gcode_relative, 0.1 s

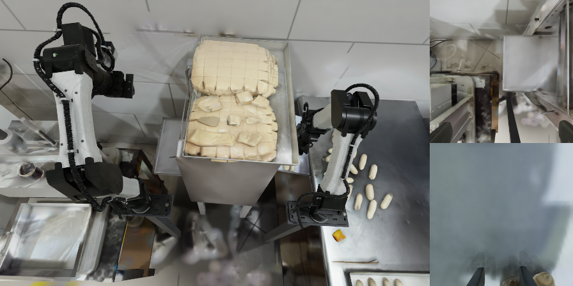R 313 -279 46, 0 28 -96, -27 -92 -27, 30. L 273 363 487, 45 2 -89, 1 -100 -2, 94. Camera -183 43 1047, 46 2 -89, 5 -100 0

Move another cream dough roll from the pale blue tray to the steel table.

T1 G91 G1 X-2.6 Y0.2 Z-0.5 A0.0 B0.0 C0.0 S30.2
